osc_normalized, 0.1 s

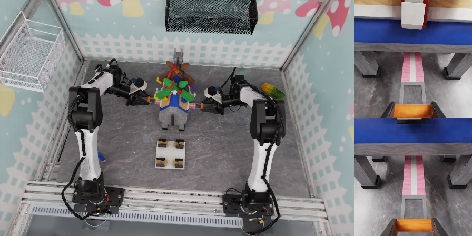R 425 -121 68, 1 88 -47, 100 -2 -1, 37. L 430 151 88, -2 -89 -46, -100 2 1, 37. Camera -145 -12 944, 49 2 -87, 6 -100 1

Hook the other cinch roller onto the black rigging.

[0.005, 0.023, 0.078, -0.041, 0.003, -0.003, 1.00, 0.002, -0.027, 0.073, 0.037, 0.005, 0.005, 1.00]
